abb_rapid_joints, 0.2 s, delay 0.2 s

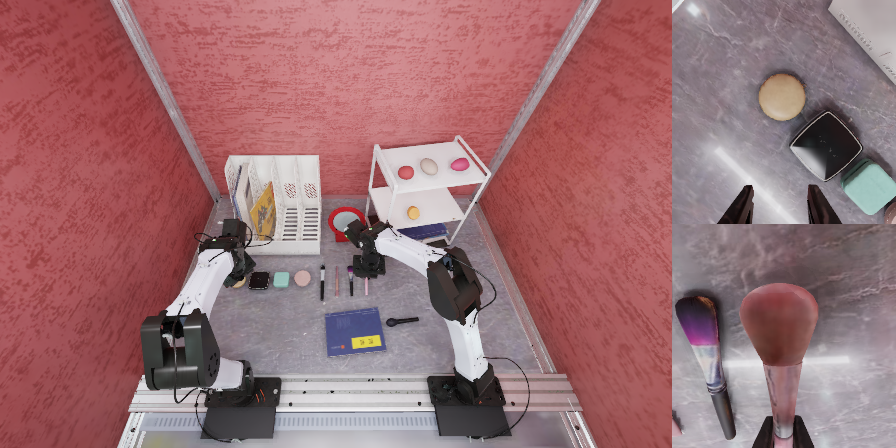R joints 37 124 98 -63 0 40, 334 -54 47, 1 1 -100, -5 -100 -1, 10. L joints 3 83 63 -55 -13 -41, 300 361 127, 24 24 -94, 72 -69 0, 32. Camera -110 58 884, 63 -1 -78, -1 -100 0
T_ROB_R: MoveAbsJ [37.4,123.9,98.3,-63.3,-0.4,39.7], vmax, fine, tool0;
T_ROB_R: g_MoveTo 10.1;
T_ROB_L: MoveAbsJ [3.0,83.4,63.3,-54.7,-13.3,-41.3], vmax, fine, tool0;
T_ROB_L: g_MoveTo 32.2;

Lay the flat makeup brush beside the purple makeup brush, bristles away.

T_ROB_R: MoveAbsJ [37.4,127.2,96.8,-59.2,-0.3,37.1], vmax, fine, tool0;
T_ROB_R: g_MoveTo 0.0;
T_ROB_L: g_MoveTo 31.9;
